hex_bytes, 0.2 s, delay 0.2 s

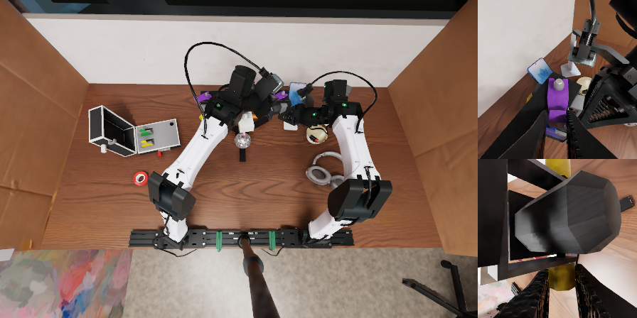R 181 658 400, -72 61 32, 69 70 21, 22. L 127 577 423, 74 47 47, 53 0 -84, 16. Camera 902, 2 94 33, 100 -2 0

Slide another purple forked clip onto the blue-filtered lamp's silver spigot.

805805802800800800FFF80A7EB7FF8138057FEFFF
